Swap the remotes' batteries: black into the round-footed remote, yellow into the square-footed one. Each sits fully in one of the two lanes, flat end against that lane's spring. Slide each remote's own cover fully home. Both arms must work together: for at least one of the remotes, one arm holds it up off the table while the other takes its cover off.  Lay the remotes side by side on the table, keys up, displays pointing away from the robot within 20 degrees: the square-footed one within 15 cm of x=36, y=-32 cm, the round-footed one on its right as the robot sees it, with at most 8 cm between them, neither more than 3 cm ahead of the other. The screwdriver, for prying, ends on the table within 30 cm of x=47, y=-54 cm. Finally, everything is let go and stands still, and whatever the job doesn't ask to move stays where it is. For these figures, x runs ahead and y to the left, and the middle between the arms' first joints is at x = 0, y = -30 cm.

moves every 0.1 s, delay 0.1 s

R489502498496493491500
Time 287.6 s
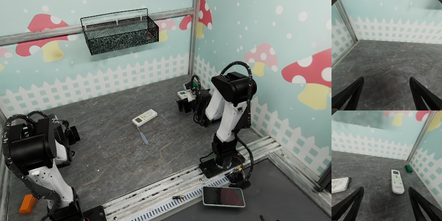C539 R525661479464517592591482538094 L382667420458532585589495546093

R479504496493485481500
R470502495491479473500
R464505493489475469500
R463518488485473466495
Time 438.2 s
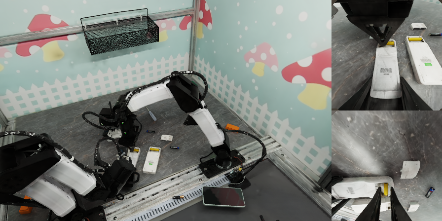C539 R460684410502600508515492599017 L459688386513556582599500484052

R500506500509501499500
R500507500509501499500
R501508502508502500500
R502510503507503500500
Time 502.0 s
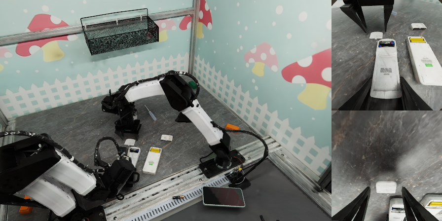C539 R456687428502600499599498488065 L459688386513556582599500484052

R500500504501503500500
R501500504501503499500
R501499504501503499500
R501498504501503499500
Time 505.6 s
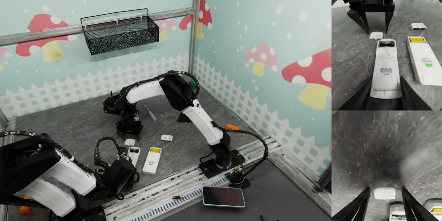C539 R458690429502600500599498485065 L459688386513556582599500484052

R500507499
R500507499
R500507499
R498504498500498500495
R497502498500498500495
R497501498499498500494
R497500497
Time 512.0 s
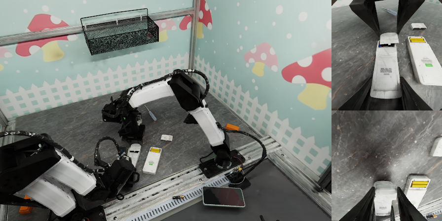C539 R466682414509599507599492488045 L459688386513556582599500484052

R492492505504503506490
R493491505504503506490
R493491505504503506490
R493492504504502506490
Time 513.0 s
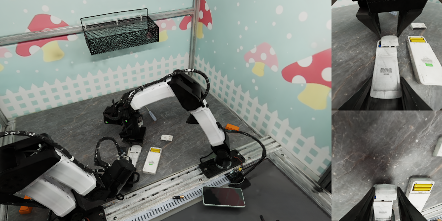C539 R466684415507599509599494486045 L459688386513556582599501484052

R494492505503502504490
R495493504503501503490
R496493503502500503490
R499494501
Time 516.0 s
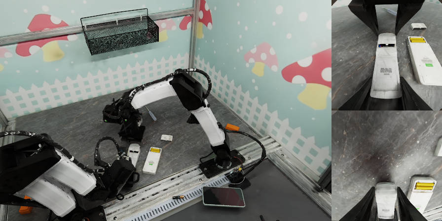C539 R465682415504599512599498485045 L459688386513556582599501484052

R499511498
R499511498
R498512498
R498510498
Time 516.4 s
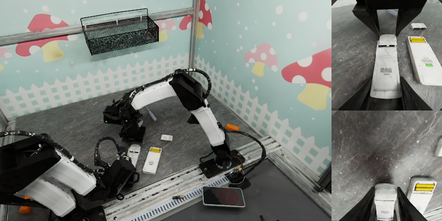C539 R465683415504599512599498485045 L459688386513556582599501484052

R497509498
R497508498
R497508498
R497508498
R497508498
R498508499
R498508499
R498508499
R500508499
R500507499
R500507499
R500507499
R500507499
R500507499
R500507499
R500507499
R500507499
R500507499
R498507499500506500490
R496506499500512501490
R496506499500514501490
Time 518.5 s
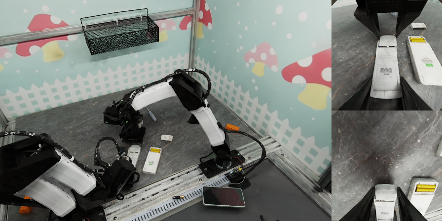C539 R465684415504599512599498484045 L459688386513556582599501484052

R495506499500514502490
R494507499500511502490
R493507500500507502490
R492507500500500501490
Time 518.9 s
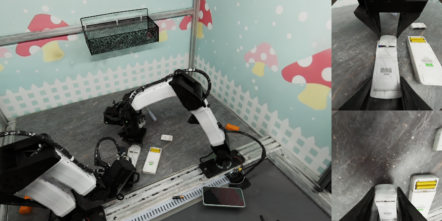C539 R466684415505599511597498474045 L459688386513556582599501484052

R490507500500494500490
R489506500500490500490
R488506501500487499490
R490506501500490500490
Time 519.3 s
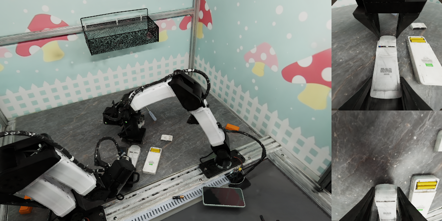C539 R465684415505599511598497479045 L459688386513556582599501484052

R491506501500494500490
R493506502500497501490
R493506502
R493506502
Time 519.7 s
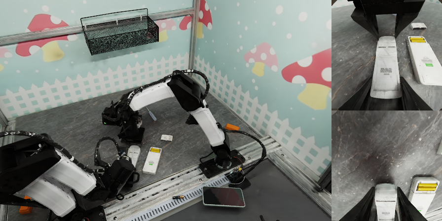C539 R465684414505599511599496485045 L459688386513556582599501484052

R493506502
R493506502
R494506502
R493505502
R493505502
R494505502
R494505502
R493505502
R494505502
R494505502
R494505502
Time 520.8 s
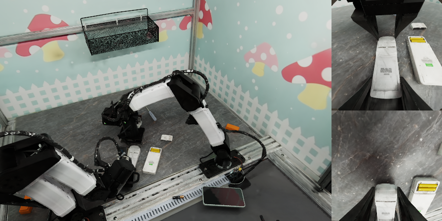C539 R464684414506599511599496485045 L459688386513556582599501484052

R494505502
R495505502500506502490
R496505502500512503490
R496505502500511503490
R497503501500509502490
R496503502501505502490
R495503502501502502490
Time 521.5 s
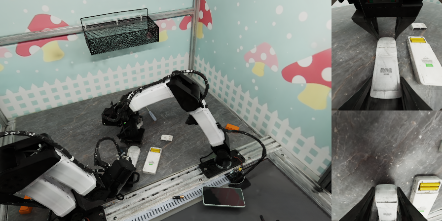C539 R464685414506599511598497480045 L459688386513556582599500484052

R494503503500497501490
R493503503500493501490
R493503503500494501490
R494503503500495501490
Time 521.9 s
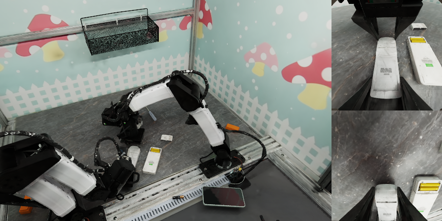C539 R464685414505599511598497482045 L459688386513556582599500484052

R494503502
R495503502
R495503502
R495503502
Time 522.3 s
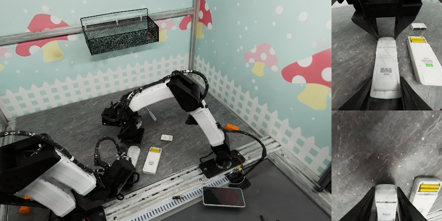C539 R464685414505599511599497485045 L459688386513556582599501484052

R495503502
R495503502
R495502502
R495502502
R495503502
R495502502
R495503502
R495502502
R495502502
R497502499
R499502497
R499502494
R499502492
R499502490
R498502487
R498502485
R498502483497500501490
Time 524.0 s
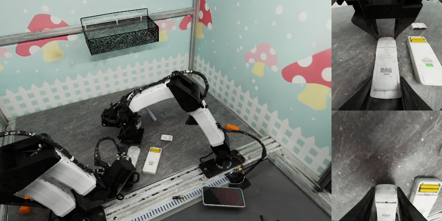C539 R464685414505599514599497485045 L459688386513556582599501484052

R498502483496500501490
R498502482495500501490
R497502482495499501490
R497502483494499501490
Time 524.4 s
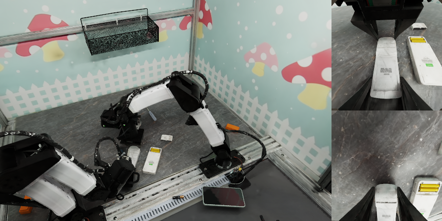C539 R464685414506599516599497485045 L459688386513556582599501484052

R497502483494499501490
R498502484494499501490
R497502484494499502490
R497502485494499502490
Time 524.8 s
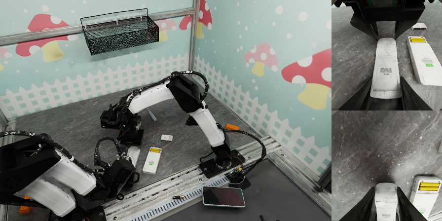C539 R464685413506598516599497485045 L459688386513556582599501484052

R498503486494499501490
R498502486494499501490
R497502486494499502490
R497502486494499502490
R498502486494499502490
R498502486494499502490
R498503486494499501490
R498502486494499501490
R497502486494499501490
R497502486494499501520
R498502486494499501520
R498502486494499501515
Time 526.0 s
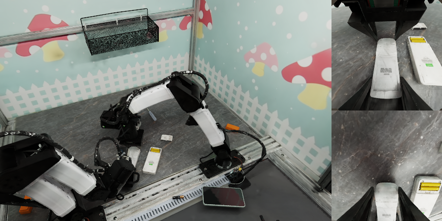C539 R464685413505599516599497485049 L459688386513556582599501484052

R502502487494500500500
R502502487494500499500
R502502487494500499500
R500494488495500500500
R498484492496500500500
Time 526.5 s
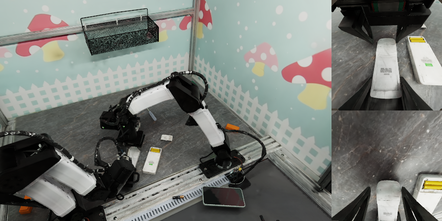C539 R463686410504599512599498486064 L460688386514556582599501483052

R497473505 L498501500
R497468512503502501500 L498501500
R498472515505502501500 L498501500
R501476516505502500500 L497501500
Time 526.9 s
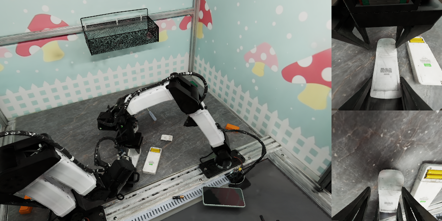C539 R461683406503600506599498488064 L460688386514556582599500483052

R506481516505503499500 L497501500
R506483516506503499500 L498501500
R505484516506502499500 L498501500
R505484516506502499500 L497501500
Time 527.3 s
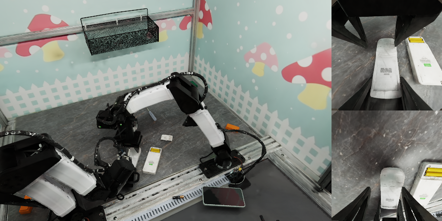C539 R460682405503600506599498488064 L460688386514556582599500483052

R505484516506502499500 L497501500
R504484516506502500500 L498501500
R503485515506502500500 L498501499
R503488513505502500500 L498501500
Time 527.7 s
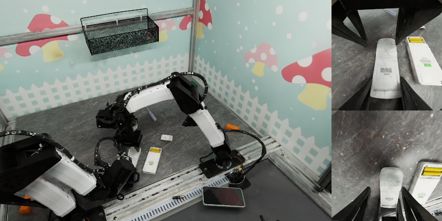C539 R461681406504600507599497488064 L460688386514556582599500483052

R502490510504501501500 L498501500
R501492507503501502500 L498500500
R500493504
R500495501
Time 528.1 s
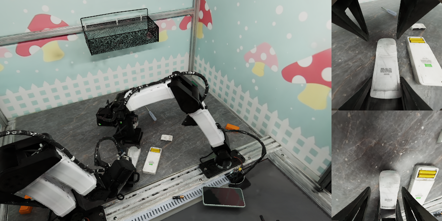C539 R461679409504599511599497487064 L460688386513556582599500484052

hold
R501503499
R501504499
R500504499
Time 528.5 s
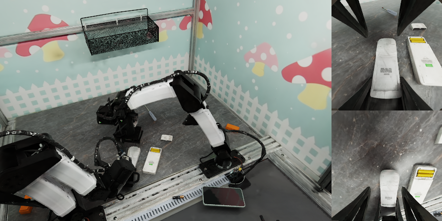C539 R461677409503599511599498487064 L459688386513556582599501484052

R499502499
R498502499
R499502499
R499502499
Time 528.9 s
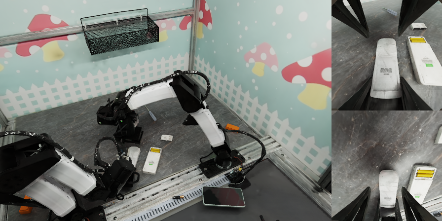C539 R462678409503599511599498487064 L459688386513556582599501484052

hold
hold
hold
R509490506499500499511
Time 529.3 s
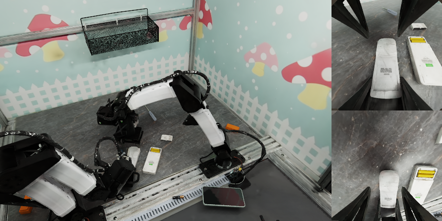C539 R461678409503599512599499487064 L459688386513556582599501484052

R518478513499500499511
R526469518500498500517
R531462519500496501511
R530467515503486505510 L501496500
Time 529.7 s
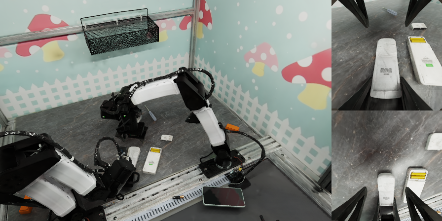C539 R465673413502599512599500484082 L459688386513556582599501484052

R527474513506478508505 L501493500
R522483511511467513500 L502485501
R512485512514460520500 L504478504
R504486513517454524500 L505473508497499492490
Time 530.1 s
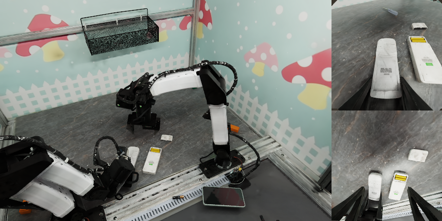C539 R477665416491599515600508503089 L459686386512557582599501484052

R498484514519452527500 L505474511494498487490
R491482513520450529500 L502478514488497478490
R488481511520449529500 L504481515484498472490
R485479508523450529500 L508481516483499466490
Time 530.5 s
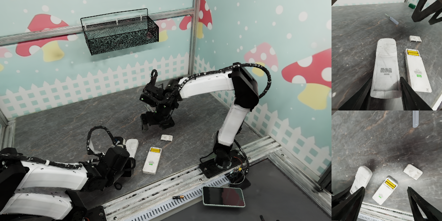C539 R485664420464591519587525543089 L458678390516558580599486490052

R483478506525450529500 L514478515483500463490
R481477503529451528500 L518475515483501461490
R480476502532452528500 L519470516484501459490
R478475501537454527500 L519468517485501458490
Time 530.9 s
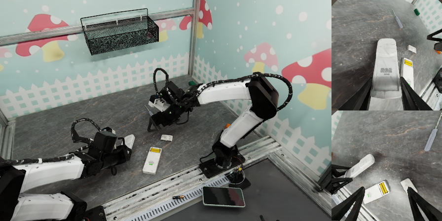C539 R488663423439578516556528578089 L456674396530564571589454504052

R478474501540457527500 L519468517485501458490
R476472501544460526500 L519466517486501458490
R476471501546462526500 L519463519487501457490
R475471501550465527500 L518460520488500457490
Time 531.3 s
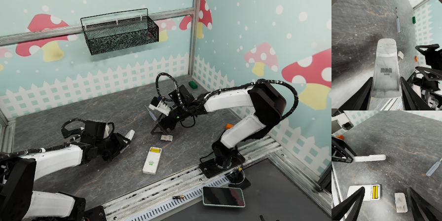C539 R486663424422562512521508597089 L456669401548562562565428522052

R475471502553468528500 L517457522489500457490
R475472501555471528500 L516453523491500457490
R475470502556473529500 L515451524493499458490
R475466502556474530500 L514454522495500462490
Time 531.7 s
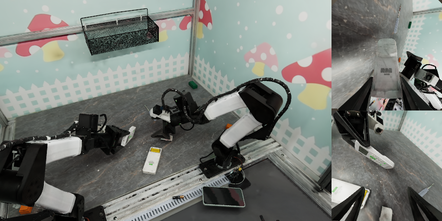C539 R483664424411545510497475597089 L458665406562554557537416540052

R477463502557474531500 L512456519497501467490
R480461500553477530500 L510460516500502474490
R484460497548479528500 L508463513503502481490
R488461494539483524500 L508468509505503487490
